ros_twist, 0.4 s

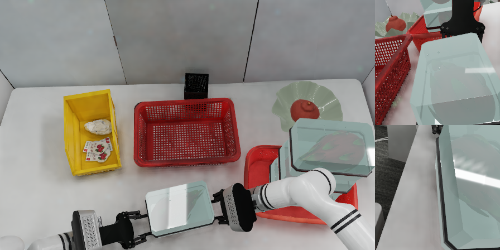R 267 -68 51, 11 53 -84, 96 18 23, 35. L 226 120 50, 35 -77 -54, -94 -26 -24, 34. Camera -3 3 967, 50 0 -87, 0 -100 -1

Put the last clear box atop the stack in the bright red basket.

right_twist: {linear: {x: 0.000, y: -0.016, z: 0.128}, angular: {x: -0.01, y: 0.01, z: -0.04}}
right_gripper: {position: 0.036}
left_twist: {linear: {x: 0.011, y: -0.029, z: 0.126}, angular: {x: 0.00, y: 0.01, z: -0.03}}
left_gripper: {position: 0.034}
